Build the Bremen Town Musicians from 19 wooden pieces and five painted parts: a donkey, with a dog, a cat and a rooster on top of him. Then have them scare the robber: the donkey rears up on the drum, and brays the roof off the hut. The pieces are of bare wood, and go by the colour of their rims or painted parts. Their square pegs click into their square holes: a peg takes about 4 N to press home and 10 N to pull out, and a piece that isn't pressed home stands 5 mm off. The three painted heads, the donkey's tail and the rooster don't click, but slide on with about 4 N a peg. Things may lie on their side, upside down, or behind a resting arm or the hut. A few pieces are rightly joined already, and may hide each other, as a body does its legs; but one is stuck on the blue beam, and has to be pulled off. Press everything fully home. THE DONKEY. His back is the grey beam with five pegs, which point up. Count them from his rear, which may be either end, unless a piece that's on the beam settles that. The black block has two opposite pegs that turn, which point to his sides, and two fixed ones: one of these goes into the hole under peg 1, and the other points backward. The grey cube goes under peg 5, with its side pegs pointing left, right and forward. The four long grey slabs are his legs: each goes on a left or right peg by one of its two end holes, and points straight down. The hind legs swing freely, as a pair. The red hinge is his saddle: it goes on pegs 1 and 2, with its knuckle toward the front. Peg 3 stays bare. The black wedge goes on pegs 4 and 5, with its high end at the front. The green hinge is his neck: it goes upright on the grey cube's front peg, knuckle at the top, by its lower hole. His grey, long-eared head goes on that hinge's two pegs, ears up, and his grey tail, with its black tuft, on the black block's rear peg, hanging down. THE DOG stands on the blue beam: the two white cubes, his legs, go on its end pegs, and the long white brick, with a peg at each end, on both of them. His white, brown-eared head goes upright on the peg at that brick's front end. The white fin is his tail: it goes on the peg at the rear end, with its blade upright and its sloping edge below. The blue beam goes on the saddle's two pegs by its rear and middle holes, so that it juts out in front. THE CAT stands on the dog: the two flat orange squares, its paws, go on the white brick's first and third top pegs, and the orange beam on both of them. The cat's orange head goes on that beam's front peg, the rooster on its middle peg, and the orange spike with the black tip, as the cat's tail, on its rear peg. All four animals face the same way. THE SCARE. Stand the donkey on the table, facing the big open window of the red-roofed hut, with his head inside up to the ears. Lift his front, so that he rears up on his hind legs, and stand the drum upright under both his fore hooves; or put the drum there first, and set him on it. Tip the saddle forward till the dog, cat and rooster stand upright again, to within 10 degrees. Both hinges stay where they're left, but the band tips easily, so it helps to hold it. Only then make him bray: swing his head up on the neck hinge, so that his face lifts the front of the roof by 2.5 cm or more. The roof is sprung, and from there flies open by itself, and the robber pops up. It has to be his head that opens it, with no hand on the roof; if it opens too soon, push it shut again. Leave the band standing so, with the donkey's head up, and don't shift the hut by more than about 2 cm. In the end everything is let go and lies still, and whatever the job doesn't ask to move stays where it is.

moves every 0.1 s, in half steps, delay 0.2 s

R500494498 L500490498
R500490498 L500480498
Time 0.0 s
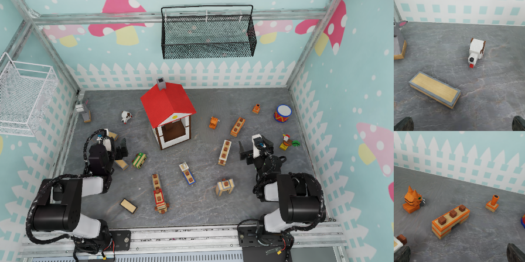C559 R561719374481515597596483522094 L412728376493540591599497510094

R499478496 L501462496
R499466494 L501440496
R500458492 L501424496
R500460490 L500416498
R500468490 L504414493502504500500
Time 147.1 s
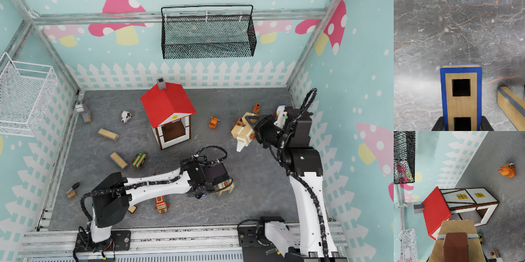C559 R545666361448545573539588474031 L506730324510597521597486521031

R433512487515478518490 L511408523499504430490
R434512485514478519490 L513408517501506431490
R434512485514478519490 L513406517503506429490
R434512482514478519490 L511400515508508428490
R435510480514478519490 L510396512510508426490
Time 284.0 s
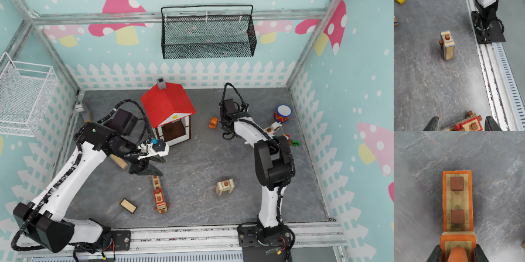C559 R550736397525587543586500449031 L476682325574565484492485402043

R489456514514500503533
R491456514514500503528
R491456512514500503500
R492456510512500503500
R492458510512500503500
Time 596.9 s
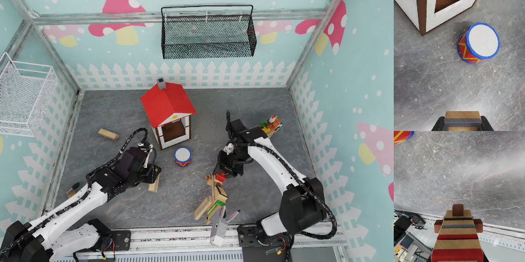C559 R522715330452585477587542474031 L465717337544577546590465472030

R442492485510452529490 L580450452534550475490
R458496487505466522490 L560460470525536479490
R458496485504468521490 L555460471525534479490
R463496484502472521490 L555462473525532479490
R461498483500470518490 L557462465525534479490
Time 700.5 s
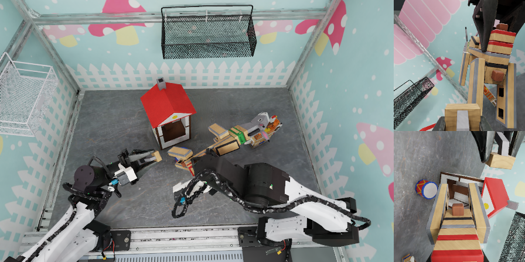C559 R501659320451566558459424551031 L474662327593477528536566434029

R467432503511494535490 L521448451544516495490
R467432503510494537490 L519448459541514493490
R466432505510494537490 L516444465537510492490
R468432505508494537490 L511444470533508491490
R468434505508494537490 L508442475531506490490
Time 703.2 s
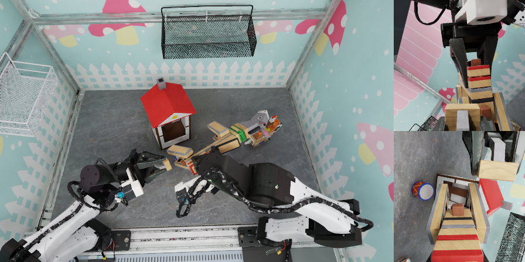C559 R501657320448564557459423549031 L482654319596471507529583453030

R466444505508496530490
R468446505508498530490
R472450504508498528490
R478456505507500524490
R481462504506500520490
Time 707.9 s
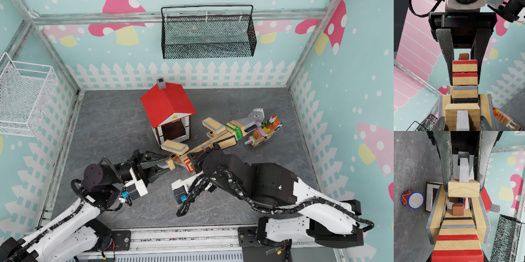C559 R498652321441557558466418546031 L484655320595472511530582452030

R491488502503500507490 L501496506506496499490
R494492501 L501496504
R496498501 L501496504
L501498504
L501498504
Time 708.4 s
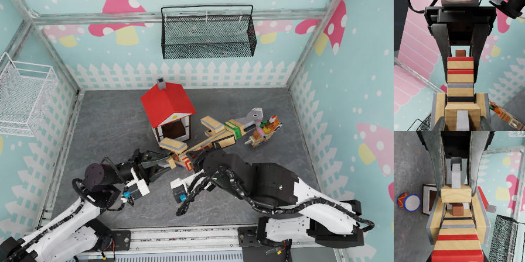C559 R497650321439554558469416546031 L485655320595472512531583453030

L501498504
L501498504
L501498504
L502496502
L500494500
L498494500
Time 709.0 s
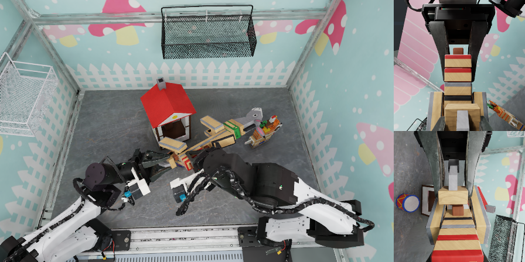C559 R497650321439554558470416545031 L485655321595472513530583453030

L498494500
L498496500
L498496500
L498496498
hold
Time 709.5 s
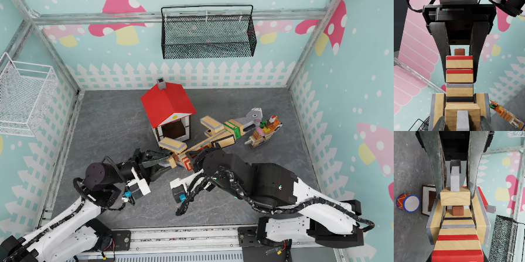C559 R497650321439554558470416545031 L485655321595472513531583454030

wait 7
L500496500
L500494500
R500500498 L500494500
R498500498498500500490
R499502496498498500490
R497502495
R497502493496496501490
R495502493496496501490
R496502491496494501490
R494504489494494501490
R494502490496494501490
R495502493496496501490
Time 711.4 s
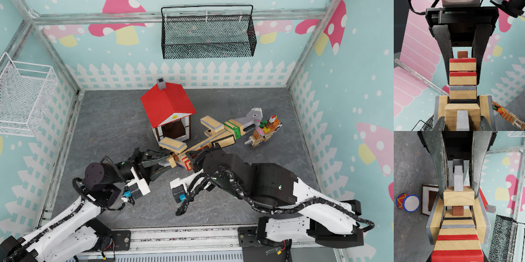C559 R497650321439554558469416545031 L485654321595471512531584455030

R497502493
R495502493
R495502493
R495502493
R497502493
R497502493
R497502493
R497502493
R497502493
R497502495
R499502496
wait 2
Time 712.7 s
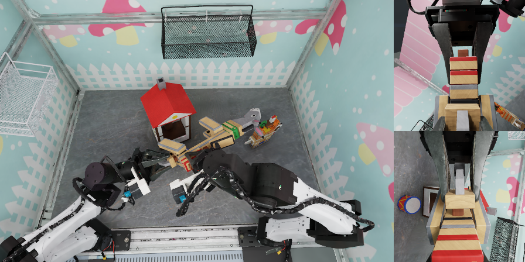C559 R497651320438554557469417546031 L485654321595472513531584455030

hold
R495498495500496500490
R489496494 L500498500497500503490
R485496493502494498490 L500500502495502505490
R484494490502492498490 L502502502495502505490
R481492492502492500490 L504510499495502505490
R481488494503492503490 L505518497495502505490
R479486493503494505490 L505520495495504505490
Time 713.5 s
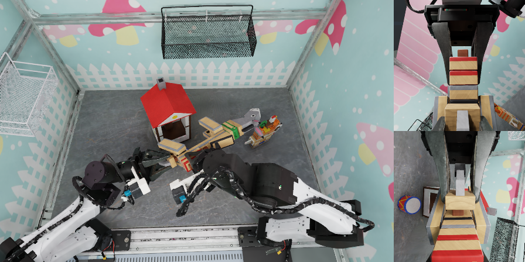C559 R497650320438554557469417546031 L485654321596474512529583453030

R479482495503494507490 L505522495497504505490
R476480497504494509490 L508524493495504505490
R476476499504496509490 L508526492494506507490
R476476499504496509490 L508526492494506507490
R476476499504496509490 L508526493494506507490
R476474499504496509490 L508526493495506505490
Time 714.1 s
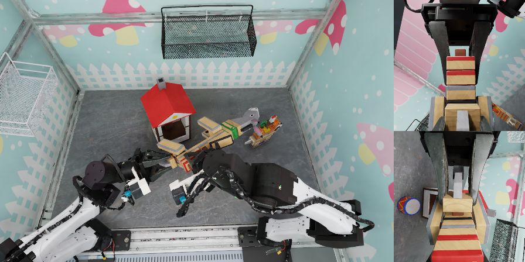C559 R496650320437554556468417545031 L485654320596475512528583452030

R476474499504496511490 L508526493494506507490
R477476495502496511490 L509526496495502505490
R475480492500498510490 L508526500495500503490
R474482490500498510490 L508524502495498503490
R474486486498498510490 L507524504495496503490
R466490478494492511490 L512520513496494501490
R457492470492484510490 L515518524494492501490
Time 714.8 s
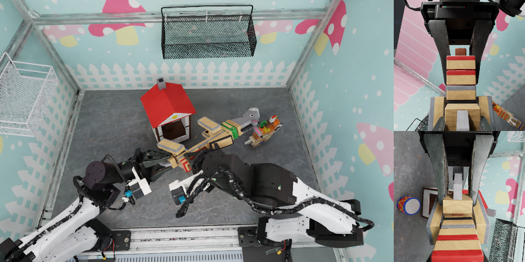C559 R496650320438554557469416545031 L486654321596474514529583453030

R451496461488478510490 L516520530491490502490
R445498451485472511490 L517520534491488502490
R447498454487474512490 L512516529492490500490
R447496454487474512490 L508514528492490500490
R445498453488472510490 L508514528491490502490
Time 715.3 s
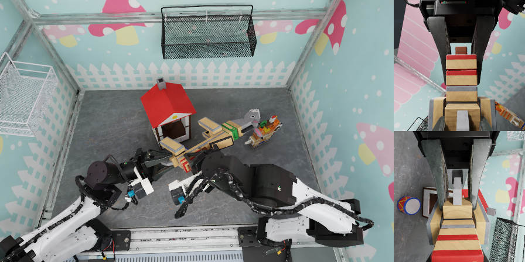C559 R496650320438554557470416546031 L487654321595473515531583454030

R445498453488472510490 L507516526491490502490
R445498453488472510490 L507516526491490502490
R445498453488472510490 L507516526491490502490
R457498464490480508490 L505510522494492501490
R465500472493484505490 L504504517496494499490
R472500479493488503490 L503502513498494500490
R472500479493488503490 L503502513498494500490
R477500483495490503490 L504502511
R481502486496492501490 L503506513498496500490
R486502491498494502490 L504506511
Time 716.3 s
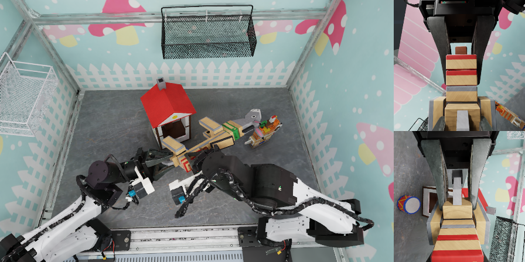C559 R496650320439554558470416546031 L487654322595473515531584455030

R489502494498498500490 L503504507
R495502497498500498490 L501504504498498500490
R498504500500502498490 L502502502500500498490
R498504500
R498504500
R496504499
R496504499
R496504499
R497504497
R497504497
R495504497
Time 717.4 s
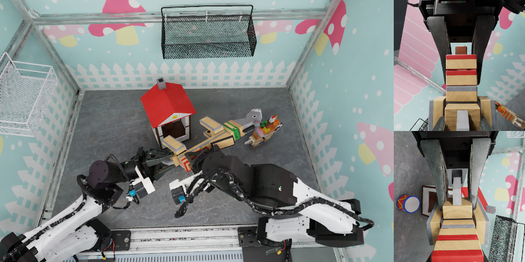C559 R497650320439554559470416545031 L487654322595473514531584455030

R495504497
R495504497
R495504497
R495504497
R497504497
R496504499
R496504499
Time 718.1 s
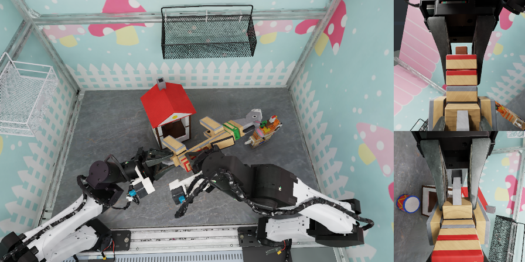C559 R497650320439553559470416545031 L487654322595472514531584455030

R496504499
R496504499
R496504499
R496504499
R496502499
R497502497
R497502497
R497502497
R497502497
R497502497
hold
R497502497 L500500500500500502518
L500500500500500500518
L500500500500500500516
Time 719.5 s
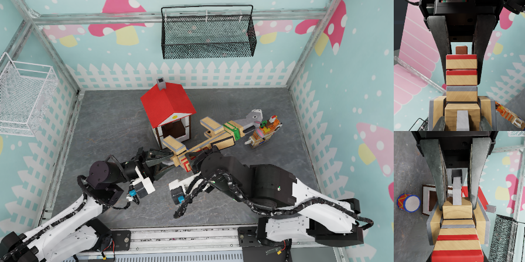C559 R497651320440554559470416546031 L487654322595472515531583454030

R498494498
R498494498
R500494498
R500494498 L490502498
R500494498 L480506496
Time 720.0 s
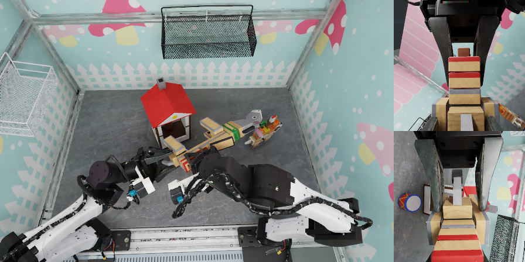C559 R496651320441555559469417546031 L487654322595472515532583455046

R500494498 L465512492
R502492500 L453516490
R505492505 L442520483
R507492506 L436520476502508502500
R507492508 L433522471503510503500
R507492508 L434524467503512503500
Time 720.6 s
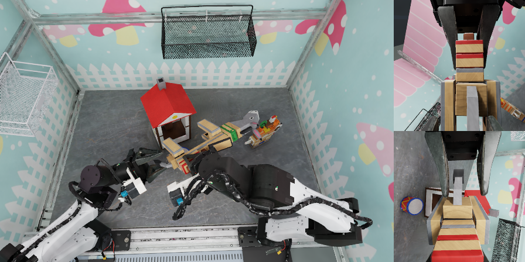C559 R495652319439555557468417547031 L479657323594472520534582455046

R512494511504500499490 L455538492492512508500
R515498514505500495490 L476552517481508514500
R517498514507498495490 L491550525478508516500
R519506514506496491490 L497564542469504520500
R519514514505494487490 L498572555462500522500
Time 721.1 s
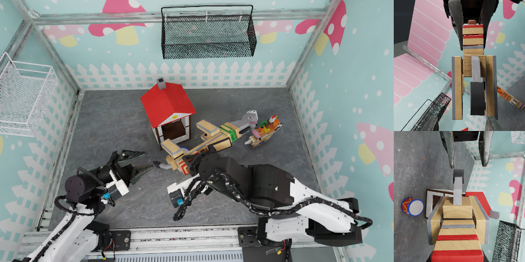C559 R495652319438556555467418546031 L467661325594474522534582454046

R520516513505496489490 L500562547467500521500
R517528508503492484490 L499562549468500524505
R514540503500490482490 L497570551466498525505
R516534503501492484490 L498556538473500521500
R510538500498488483490 L497564534469500522500
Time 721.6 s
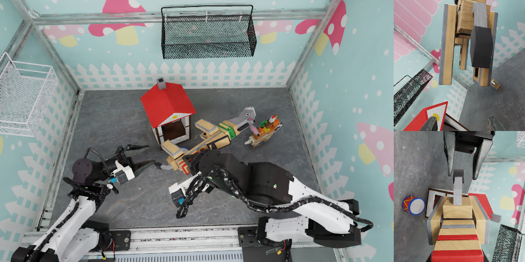C559 R495655319438559552460420544031 L467673336595491530527572437050

R507546497496486481490 L495570534466500523500
R501558494493482478490 L490574535461502526500
R496568489489480475490 L487580530459502528500
R493576486487478475490 L486580515459504528505
R491576484485476476490 L487578503458506526505
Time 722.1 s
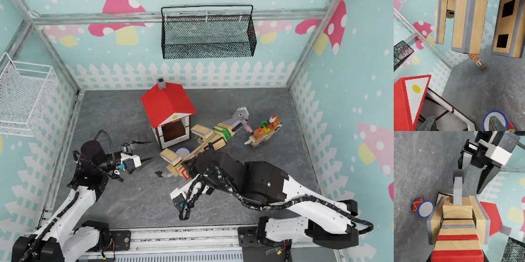C559 R494661317438566544451425543031 L466684343594509533521562424050

R490576479483476476490 L485572493458508526500
R487574477482474478490 L485566486458510524500
R486576470480474477490 L482558478458514524500
R486578468480472477490 L482554469458516522500
R485576466478472479490 L482546459456518521505
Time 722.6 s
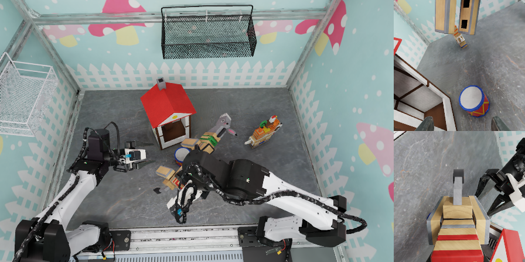C559 R489674313442577526435437542031 L464697347591532527511544411055

R481576463478470481490 L482540451455518519505
R478576458475468482490 L482530443453520516505
R474574458475466484490 L480522440451522516500
R470566461476464487490 L483514437454524513500
R469556463479466491490 L487506440457524509500
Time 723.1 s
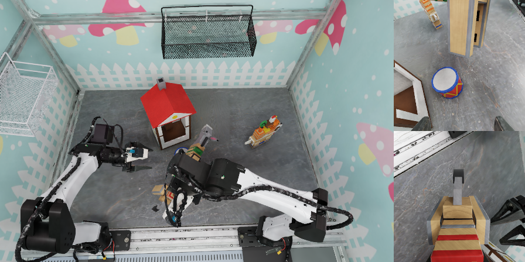C559 R483689306450586503421452538031 L461706343585552507496520402062

R475546466483470494490 L489500440460520506500
R488526473488478497490 L492494453469514501500
R491516476490480500490 L501496457474512498500
R492514480492482498490 L506498462476510497500
R490516481492482498490 L512498466476510497500
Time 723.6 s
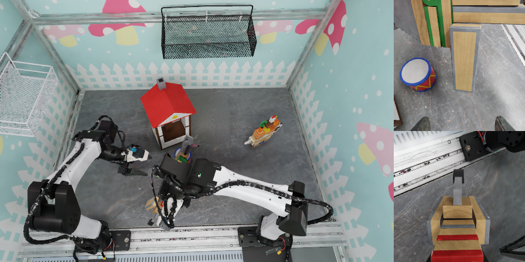C559 R476697301453587488414458529031 L459708337580559489485503401062

R491516484492484498490 L513496470479508495500
R493506486494486499490 L514494474480508496500
R499498487496490501490 L515494479485504495500
R502494490496492499490 L516496481487502493500
R508494492496494499490 L518496482487500493500
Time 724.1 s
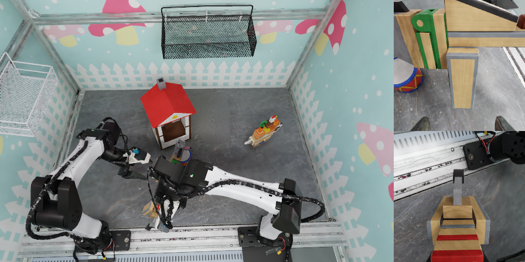C559 R473701300454587483412459523031 L460711334577561482480496402062

R510496492495496497490 L516496483487500493500
R512498492495496497490 L512496482485498493500
R512498492495496497490 L508494483488498491500
R512498492495496497490 L506494483486498491500
R512498492495498497490 L504494480486498491500
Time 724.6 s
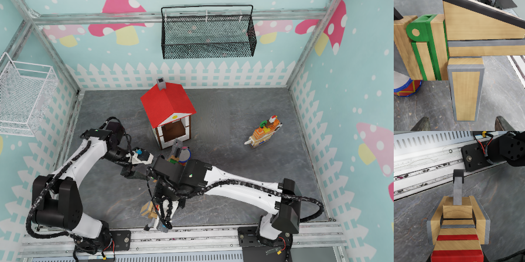C559 R472700300454587483412458523031 L461711334577561481479496402062

R512498492495498497490 L504492480486500491500
R512498492495498497490 L504492480486500491500
R512498492495498497490 L506492481486498491500
R512498492495498497490 L506492481485498493500
R511498494497498497490 L506492481485498493500
R511500496 L504492480488500491500
R511500498 L504492480488500491500
R509498498 L504492480488500491500
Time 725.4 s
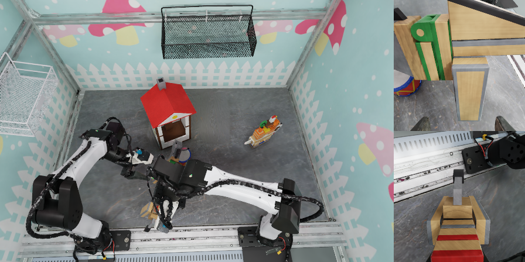C559 R472700299454587481412458522031 L461711334577561482480496402062

R511498498 L504492480488500491500
R509498498 L504492480488500491500
R509498498 L504492480488500491500
R508498500 L504492480488500491500
R508498500 L504492480488500491500
R508498500 L506490483488500491500
R508498500 L507490487490500492500
R508498500 L508490492492498492500
R508498500 L507492495493498492500
R506498499 L507492495495498493500
